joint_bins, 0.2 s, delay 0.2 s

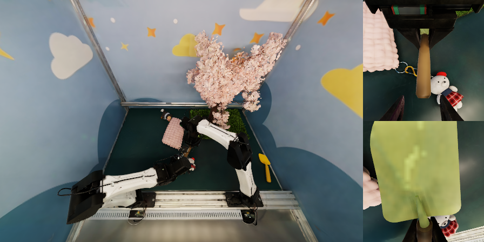R joints 42 125 109 -75 -6 70, 299 -10 93, -8 5 -100, -47 -88 -1, 18. L joints -65 73 36 -11 -28 -28, 203 44 115, 67 -34 -65, -46 -89 -1, 47. Camera -57 67 799, 64 -1 -77, 0 -100 1

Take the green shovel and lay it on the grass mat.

128 128 128 128 128 128 0 131 133 128 134 132 131 118
